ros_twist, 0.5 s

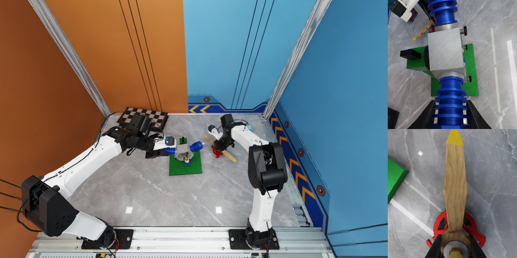R 435 -201 52, 25 20 -95, 65 -76 2, 33. L 322 69 193, 20 -60 -77, -97 0 -24, 39. Camera -54 -64 796, 64 1 -77, 0 -100 -1

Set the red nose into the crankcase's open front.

right_twist: {linear: {x: -0.078, y: -0.027, z: 0.064}, angular: {x: -0.25, y: -0.40, z: 0.50}}
right_gripper: {position: 0.000}
left_twist: {linear: {x: 0.000, y: 0.000, z: 0.000}, angular: {x: 0.00, y: 0.00, z: 0.00}}
left_gripper: {position: 0.000}
